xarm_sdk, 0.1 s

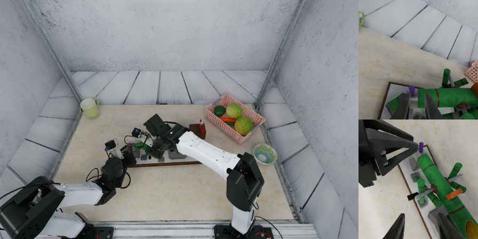R 303 52 188, 34 44 -83, 91 -37 17, 42. L 337 171 143, 98 -7 -19, 1 -92 39, 21. Camera -127 -64 881, 65 0 -76, -1 -100 0
right.set_servo_cartesian([302.6, 51.6, 188.2, 168.3, -31.6, 74.1])
right.set_gripper_position(389)
left.set_servo_cartesian([337.3, 170.9, 143.2, 115.9, -64.4, 62.0])
left.set_gripper_position(194)

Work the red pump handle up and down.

right.set_servo_cartesian([285.2, 37.2, 228.9, 173.0, -42.1, 60.7])
right.set_gripper_position(384)
left.set_servo_cartesian([316.6, 189.4, 138.6, 142.1, -67.7, 35.3])
left.set_gripper_position(199)
